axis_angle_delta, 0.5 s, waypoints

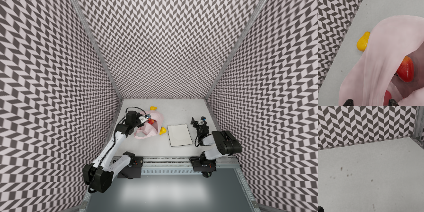R 352 -321 122, 98 -14 -15, -15 -99 -7, 92. L 300 197 239, 73 -36 -58, -68 -44 -58, 33. Camera -107 66 900, 63 0 -78, 0 -100 0

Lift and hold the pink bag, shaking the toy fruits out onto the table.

right position: 0.0 0.0 0.0
left position: 0.1 0.1 0.2; rotation: -0.14 -0.57 0.81 0.7; gripper: 0.0
